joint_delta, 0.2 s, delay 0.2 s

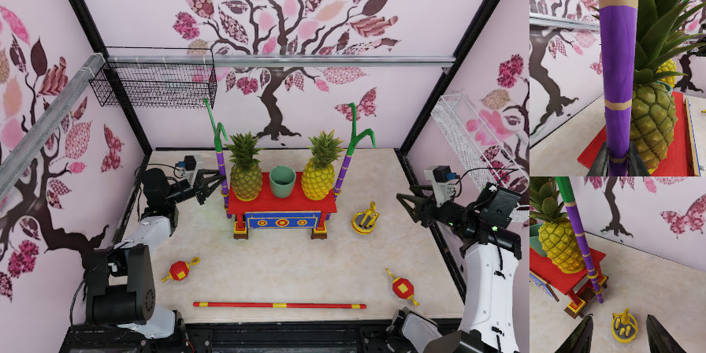R joints -32 60 59 -38 -57 -34, 296 -321 301, 80 49 -34, 53 -85 0, 50. L joints 6 88 48 42 67 -1, 388 187 268, 47 -88 1, -88 -47 -1, 17. Camera -118 65 880, 63 -1 -77, -1 -100 0

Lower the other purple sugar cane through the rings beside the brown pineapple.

R500500500500500500499 L505504517500515474483
